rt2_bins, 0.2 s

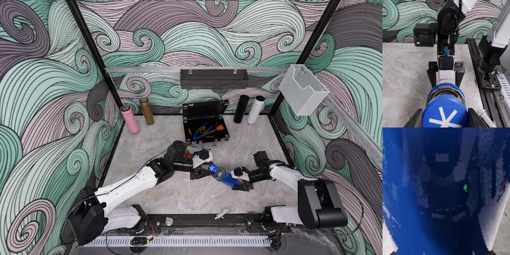R 177 -160 76, -2 79 -61, 100 3 1, 65. L 173 -28 245, 2 -94 -33, -100 -2 1, 45. Camera -131 56 876, 65 0 -76, 0 -100 -1

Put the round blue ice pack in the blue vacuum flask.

0 128 129 129 129 129 128 127 128 127 125 128 127 128 156
